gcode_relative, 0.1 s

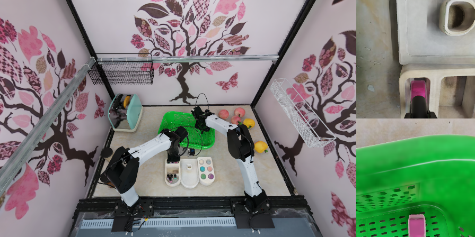R 491 -117 47, 44 -20 -87, -37 -93 2, 35. L 234 85 92, 4 -9 -100, -100 -1 -4, 14. Camera -132 65 887, 64 0 -76, -1 -100 -1

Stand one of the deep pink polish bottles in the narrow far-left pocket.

T1 G91 G1 X-0.2 Y-0.7 Z-5.7 A0.1 B0.2 C-0.1 S35.3
T2 G91 G1 X0.1 Y-0.3 Z-3.0 A0.3 B0.3 C0.0 S0.0
